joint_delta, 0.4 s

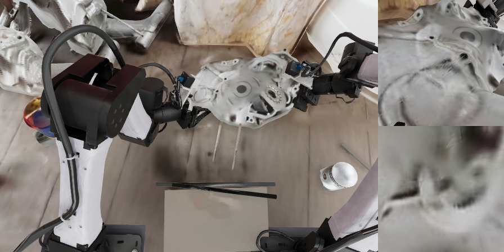R joints -20 136 83 -25 -39 -90, 456 -281 39, 37 54 -76, 92 -33 21, 92. L joints -17 138 47 59 44 2, 389 -8 45, 39 -84 -38, -79 -52 33, 58. Camera 62 27 684, 37 0 -93, 1 -100 0

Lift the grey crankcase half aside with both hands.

R511450470501453501500 L493478522498543496499
